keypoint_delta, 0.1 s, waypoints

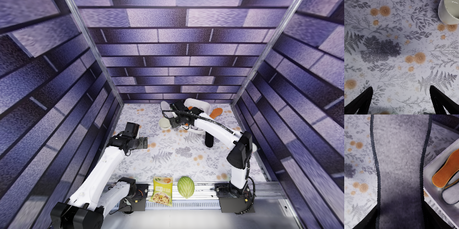R 20 606 433, -30 84 46, 87 4 49, 63. L -219 651 292, -2 91 41, 100 0 7, 93. Camera 798, 0 77 64, 100 0 0

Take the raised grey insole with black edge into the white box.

R546510572558501562570502478 L500504504511499495501497511
